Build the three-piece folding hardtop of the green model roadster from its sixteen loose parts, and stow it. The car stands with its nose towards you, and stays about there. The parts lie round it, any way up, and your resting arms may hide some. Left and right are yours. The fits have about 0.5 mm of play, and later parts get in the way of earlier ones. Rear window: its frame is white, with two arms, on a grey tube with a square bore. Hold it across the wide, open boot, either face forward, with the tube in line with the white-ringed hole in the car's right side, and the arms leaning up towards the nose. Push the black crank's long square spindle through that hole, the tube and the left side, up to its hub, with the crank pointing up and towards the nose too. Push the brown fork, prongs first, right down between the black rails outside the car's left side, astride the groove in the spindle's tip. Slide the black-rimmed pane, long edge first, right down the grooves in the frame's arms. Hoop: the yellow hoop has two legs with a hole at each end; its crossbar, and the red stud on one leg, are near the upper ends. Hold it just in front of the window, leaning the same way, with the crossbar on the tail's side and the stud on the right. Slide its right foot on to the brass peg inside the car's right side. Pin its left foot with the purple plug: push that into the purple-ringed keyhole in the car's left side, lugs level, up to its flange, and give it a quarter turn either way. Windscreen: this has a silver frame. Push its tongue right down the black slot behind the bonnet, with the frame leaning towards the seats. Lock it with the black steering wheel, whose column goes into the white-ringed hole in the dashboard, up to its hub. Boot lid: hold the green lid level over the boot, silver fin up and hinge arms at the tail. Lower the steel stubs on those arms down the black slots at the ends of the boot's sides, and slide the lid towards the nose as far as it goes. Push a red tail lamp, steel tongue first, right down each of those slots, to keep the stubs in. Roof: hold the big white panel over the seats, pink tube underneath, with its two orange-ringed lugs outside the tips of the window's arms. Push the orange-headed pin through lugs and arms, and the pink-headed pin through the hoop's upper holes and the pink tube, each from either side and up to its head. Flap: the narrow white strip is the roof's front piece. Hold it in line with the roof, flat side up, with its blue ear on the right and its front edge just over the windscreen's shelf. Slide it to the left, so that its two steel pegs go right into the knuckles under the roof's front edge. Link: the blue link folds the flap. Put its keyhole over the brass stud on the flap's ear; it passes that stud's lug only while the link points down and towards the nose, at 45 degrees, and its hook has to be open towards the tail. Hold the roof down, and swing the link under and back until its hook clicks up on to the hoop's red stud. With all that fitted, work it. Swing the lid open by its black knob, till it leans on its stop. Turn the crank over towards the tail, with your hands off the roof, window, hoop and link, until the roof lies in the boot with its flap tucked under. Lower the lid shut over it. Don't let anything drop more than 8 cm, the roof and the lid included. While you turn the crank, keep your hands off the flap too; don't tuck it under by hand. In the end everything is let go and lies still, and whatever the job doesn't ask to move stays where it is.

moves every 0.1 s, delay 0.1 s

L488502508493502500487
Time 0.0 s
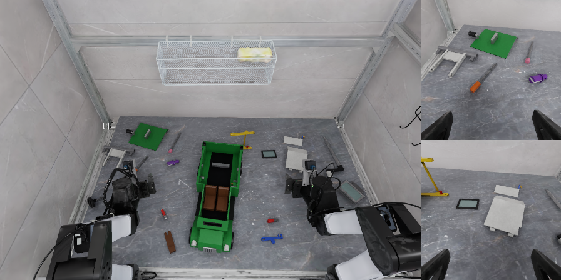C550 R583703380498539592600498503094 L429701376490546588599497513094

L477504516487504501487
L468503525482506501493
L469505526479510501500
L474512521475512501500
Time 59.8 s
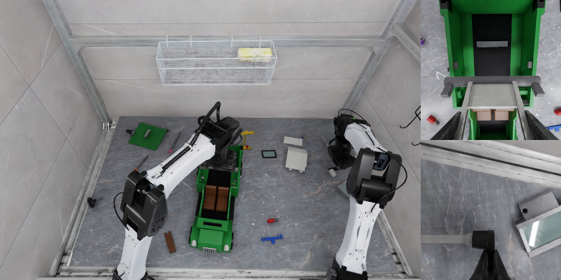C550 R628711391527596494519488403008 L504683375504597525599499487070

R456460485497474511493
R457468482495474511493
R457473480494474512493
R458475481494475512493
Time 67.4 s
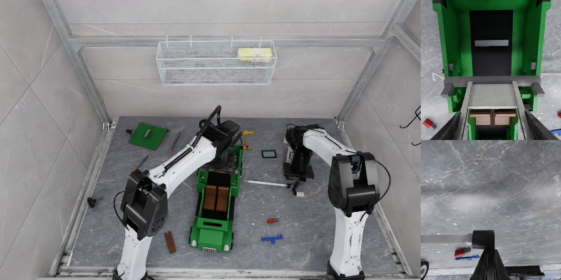C550 R577710367498596471599498485008 L505687375504597525599499487070

hold
L500503501
L500508501
L500511501
L500513502
L500513502
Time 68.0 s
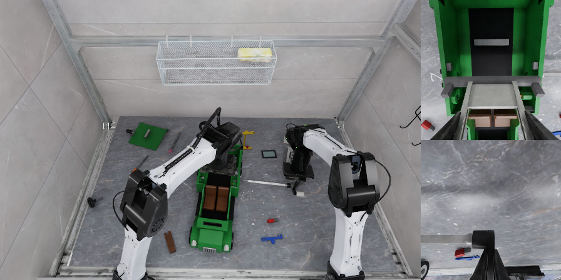C550 R577710367498596472599498485008 L505690375504597525599499487070

L500512503
L499512503
L499511504
L499511504
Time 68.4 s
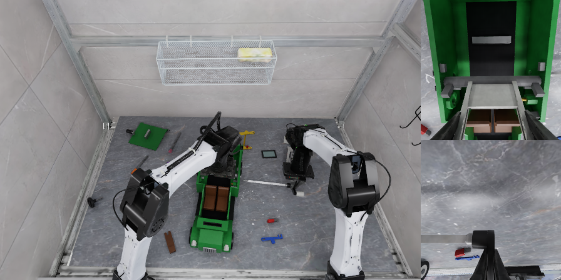C550 R577710367498596472599498485008 L505694374504597524599499487070

L499511504
L498508504
L498507505
L498507505
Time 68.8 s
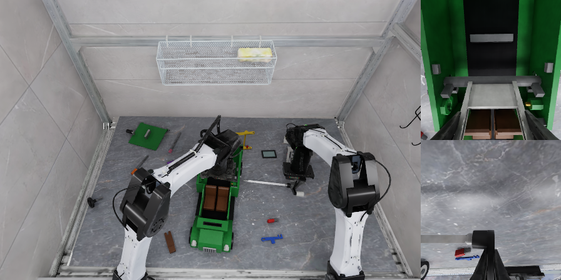C550 R577710367498596472599498485008 L505697374504597524599499487070

L498507505
L498509504
L498509504
L498510504501499500490
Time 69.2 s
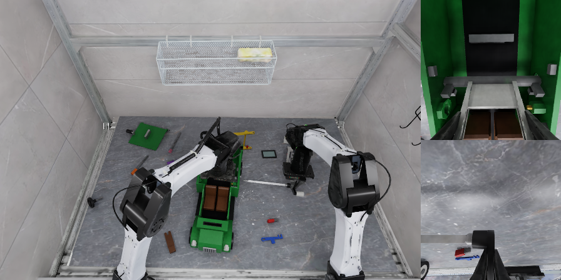C550 R577710367498596472599498485008 L505699374504597525599499487070

L499507504
L498504504
L498502504
L498502503
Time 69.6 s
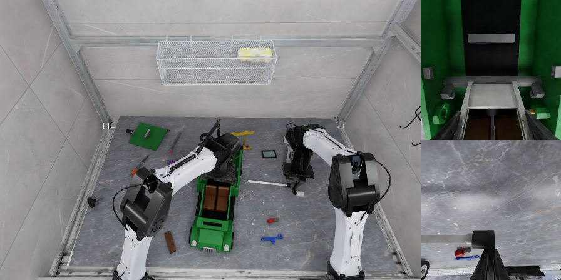C550 R577710367498596472599498485008 L505700375505597526599499487070

L497502503
L497502503
L497502503
L497502503
L498502503
L498502502
L499502501
L499502501
L499502501
L499502501
L499502501
L499502501
L499502501
L499502501
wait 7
L500502500
L501502500
L501502500
hold
L501502500
hold
hold
hold
hold
hold
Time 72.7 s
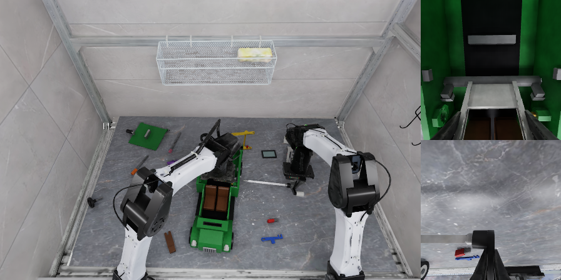C550 R577710367498596472599498485008 L505701375504597526599499487070

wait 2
L501498499
L501497499499501500490
L501498499
L501498499
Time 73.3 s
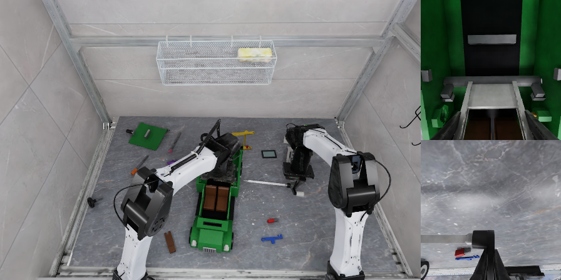C550 R577710367498596472599498485008 L505701375504597526599499487070

hold
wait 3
R498500500 L501500500
R495500501 L500500500500500500490
R494500502
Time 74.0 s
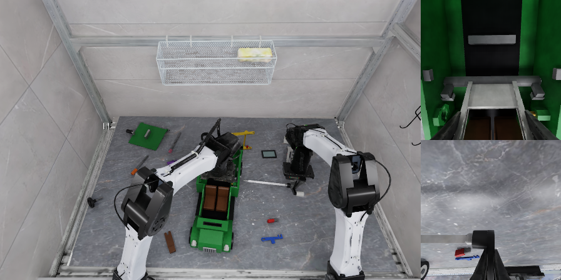C550 R577710367498596472599498485008 L505701375504597525599499487070

R492500502501500500493
R491501501
R491502500
R493502500
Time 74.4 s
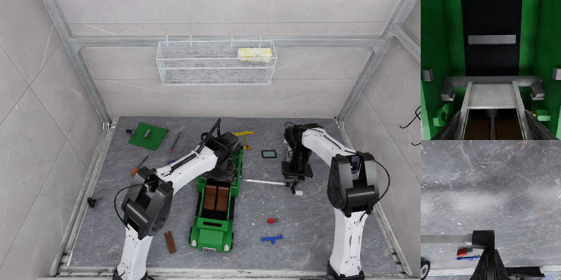C550 R575709368498596473599498486008 L505701375504597525599499487070

R495502500
R496503500
R497503500
R497503500
R497503500
R497503500
R497503500
R497503500
